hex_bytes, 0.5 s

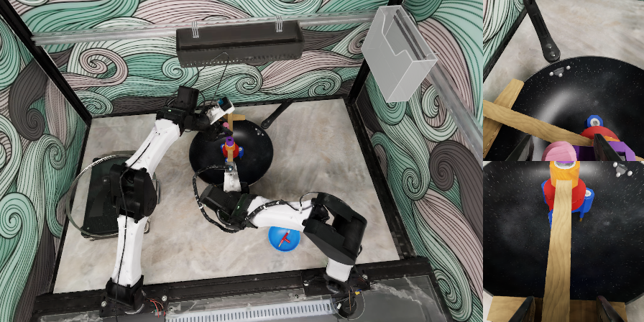R -51 859 424, -5 61 79, 100 0 7, 50. L -73 800 619, 72 63 29, 36 2 -93, 49. Camera 968, -2 86 52, 100 3 0

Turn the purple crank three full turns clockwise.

81E82664B80281D80D7488398396AB80880680676D
